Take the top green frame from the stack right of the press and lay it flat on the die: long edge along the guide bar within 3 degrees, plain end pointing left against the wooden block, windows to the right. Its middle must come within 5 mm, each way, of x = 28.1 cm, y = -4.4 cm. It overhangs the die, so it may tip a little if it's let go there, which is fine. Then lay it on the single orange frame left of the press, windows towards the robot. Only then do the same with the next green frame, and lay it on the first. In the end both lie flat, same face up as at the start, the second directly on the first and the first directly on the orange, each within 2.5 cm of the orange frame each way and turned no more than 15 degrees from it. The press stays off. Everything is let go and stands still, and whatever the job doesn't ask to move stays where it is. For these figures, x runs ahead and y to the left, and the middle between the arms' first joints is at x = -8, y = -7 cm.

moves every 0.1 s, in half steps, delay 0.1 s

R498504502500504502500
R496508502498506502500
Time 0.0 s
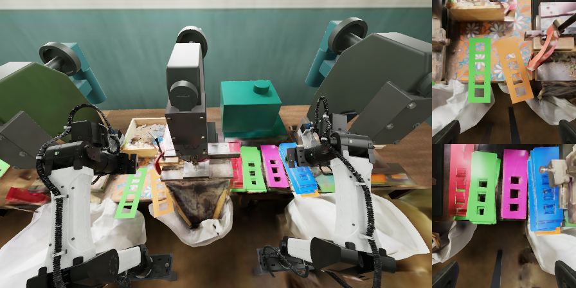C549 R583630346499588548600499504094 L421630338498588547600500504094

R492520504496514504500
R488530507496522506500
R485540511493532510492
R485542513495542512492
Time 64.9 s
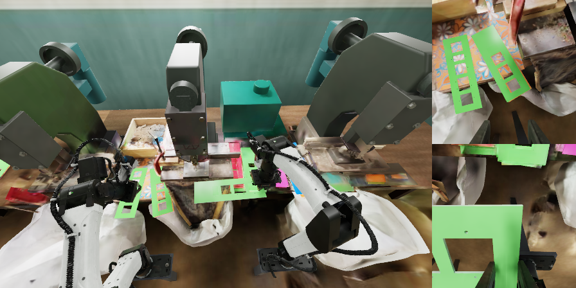C549 R552663332502600493600499508022 L428648327511584553598500479036

R468482532520506505490
R470478534522506505490
R472478536522504507490
R470478536522504507490
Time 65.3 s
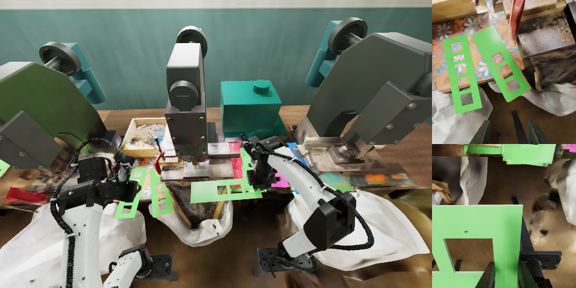C549 R548664333503600492600498507022 L428648327511584553598500479036

R470480536522502507490
R472478536522502507490
R476478537522502507490
R480478537520502507490
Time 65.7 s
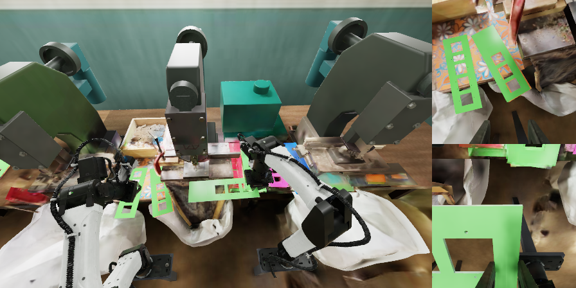C549 R546665333503600492600498506022 L428648327511584553598500479036

R482478535520502507490
R482478533520502507490
R484476531520502507490
R484476529522502507490
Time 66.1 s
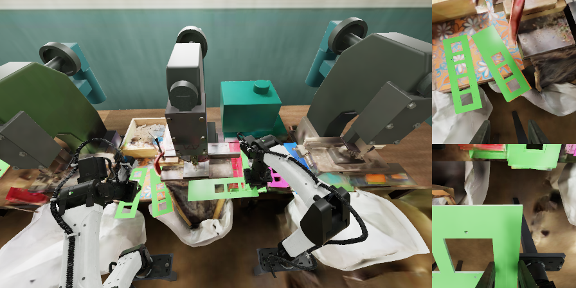C549 R546665334503600492600498506022 L428648327511584553598500479036

R484476529520502507490
R486478527520502507490
R486478527520500507490
R486478527520500507490
R486478527520500507490
R486478527520500507490
R486478527520500507490
R487478525518500505490
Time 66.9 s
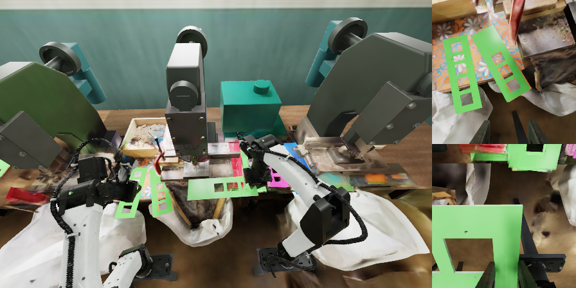C549 R545664335502600494600498506022 L428648327511584553598500479036

R491482518516502505490
R495486510510502503490
R500490504508502502490
R500490502506502502490
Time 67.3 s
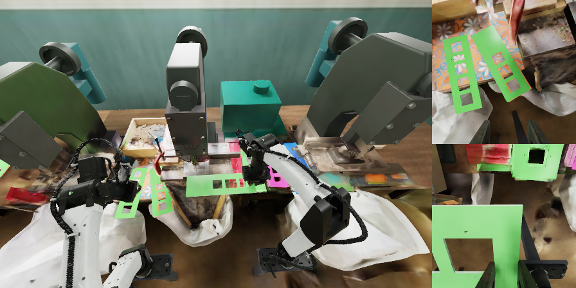C549 R544663338501600498600499506022 L428648327511584553598500479036

R500490502506500502490
R500490502506500502490
R500490502506500502490
R500490502506500502490
R500490502506500502490
R500490502506500502490
R500490500
R502490500
R502492500
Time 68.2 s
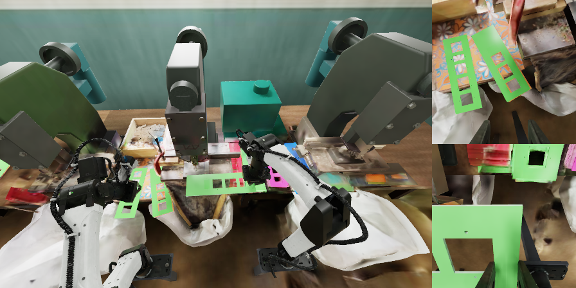C549 R543663338500600500600500506022 L428648327511584553598500479036

R502496500
hold
R500498504
R497502510
R495502512
R493504516
R493508520
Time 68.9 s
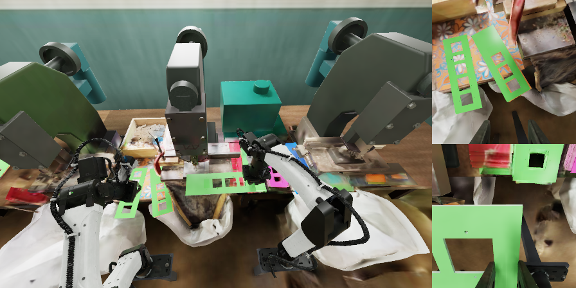C549 R543662339499600501600501506022 L428648327511584553598500479036

R493512520
R493516522
R493520522
R493518522
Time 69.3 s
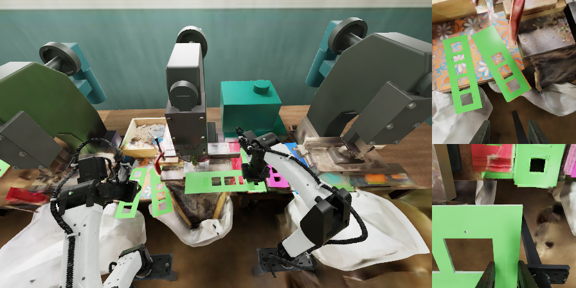C549 R542662340499600502600501506022 L428648327511584553598500479036

R493518522
R493516524
R493516522
R493516522
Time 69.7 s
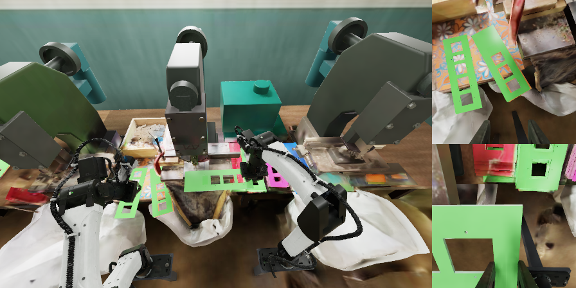C549 R541663343499600502600501506022 L428648327511584553598500479036

R493516522
R493514522
R493514522
R493516522
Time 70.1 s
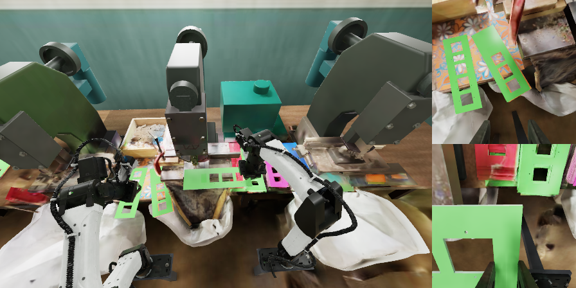C549 R540663345499600503600501506022 L428648327511584553598500479036

R495516520494500496490
R495518520494500496490
R493516520494500496490
R495516518494500496490
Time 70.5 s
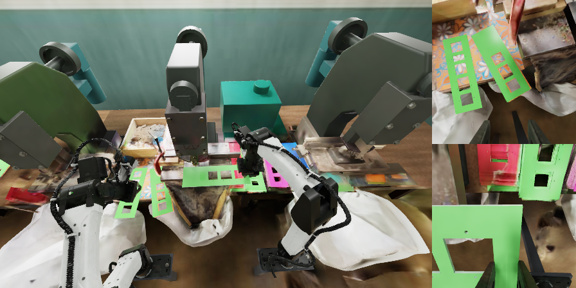C549 R539663348499600503600501506022 L428648327511584553598500479036

R493516518494500496490
R495518516494500496490
R495518514494500496490
R495518514492500496490
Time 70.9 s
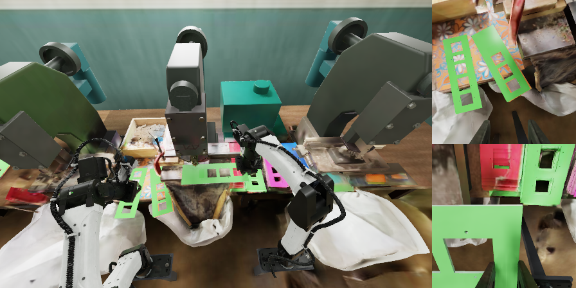C549 R537663351499600504600501506022 L428648327511584553598500479036

R493518516492500496490
R493520514492500496490
R495520512490500495490
R495520510490500495490
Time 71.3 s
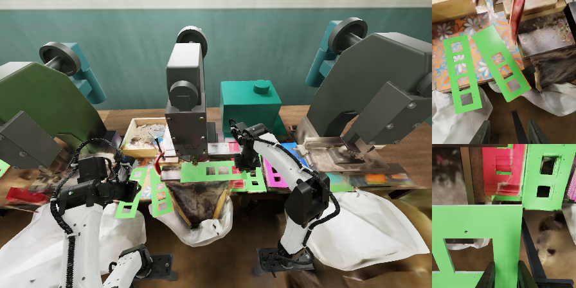C549 R536663354498600505600501506022 L428648327511584553598500479036

R497518510492500496490
R498520508490500495490
R498520508490500495490
R497520510490500495490
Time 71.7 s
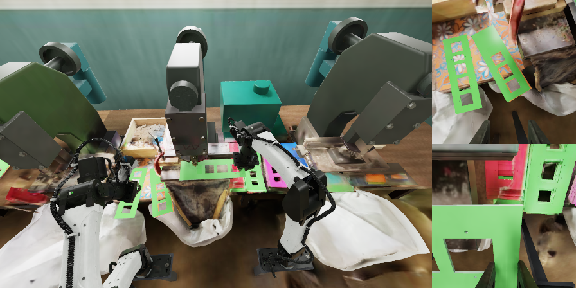C549 R535663356498600506600502506022 L428648327511584553598500479036

R500524506488500493490
R500524506488500493490
R500526506486500493490
R500526506486500493490
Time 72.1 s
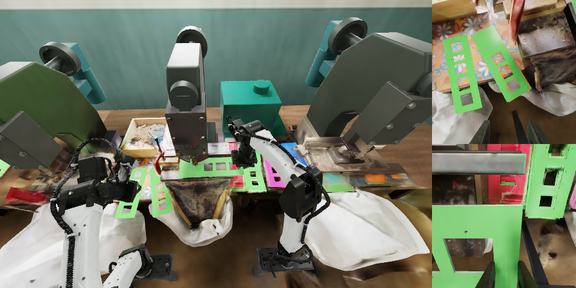C549 R533663359498600506600502506022 L428648327511584553598500479036

R500526506486500493490
R500528506486500493490
R500528504486500493490
R500528504486500493490
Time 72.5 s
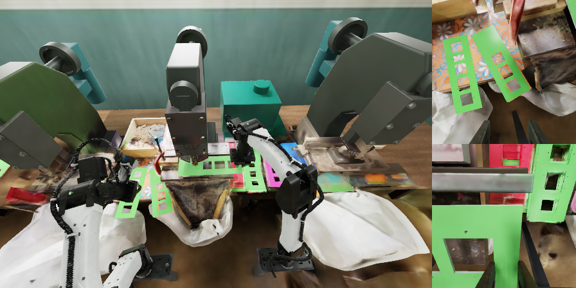C549 R532664362498600506600502506022 L428648327511584553598500479036

R500528504486500493490
R500526506486500493490
R500526504486500493490
R500526508488500493490
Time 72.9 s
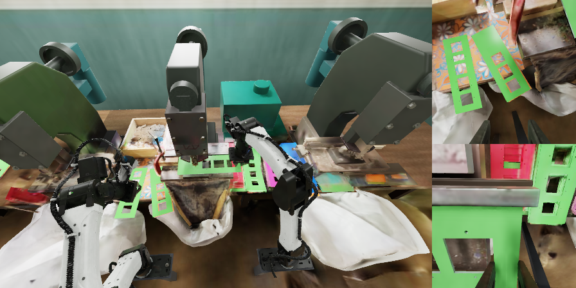C549 R531664364499600504600501506022 L428648327511584553598500479036

R497528510490500495490
R495528514490500495490
R493528518492500496490
R493528522494500498490
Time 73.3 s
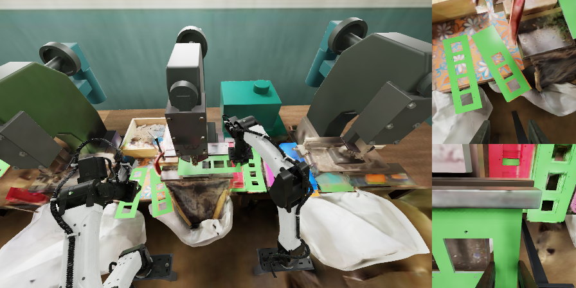C549 R531665364500600501600500506022 L428648327511584553598500479036

R500500500500500500490
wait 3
R498506502500500500490
R496510502498500500490
R494512504
R490512505
R486512503
R482512501
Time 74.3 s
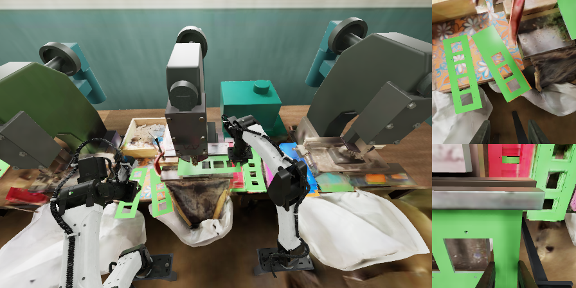C549 R531665364501600500600499506022 L428648327511584553598500479036

R482512499
R480512497
R476512495
R472512492
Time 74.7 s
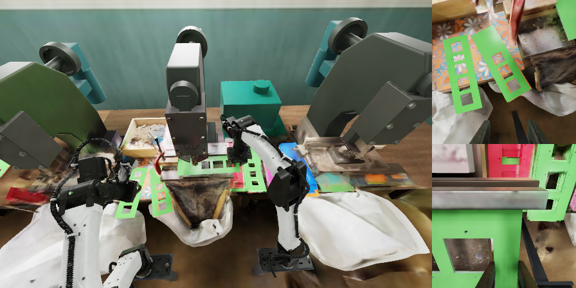C549 R530665364502600501600498505022 L428648327511584553598500479036

R474512495
R500500500500500500490
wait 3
R496502498 L510500499500498500500
R496504500 L520500497500496500500
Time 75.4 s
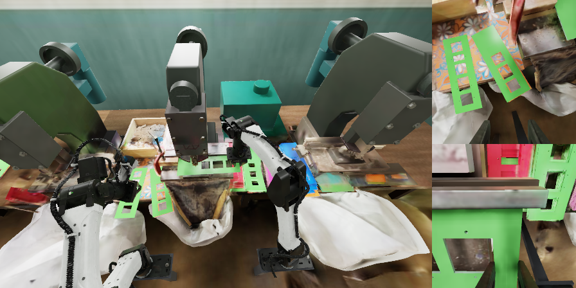C549 R530665363503600501600497504022 L428648327511584553598500479036

R496506500 L542498494502490500500
R496510500496500500490 L557494491504482500500
R496512500 L569494490506474500507
R496514500 L567500490504464498507
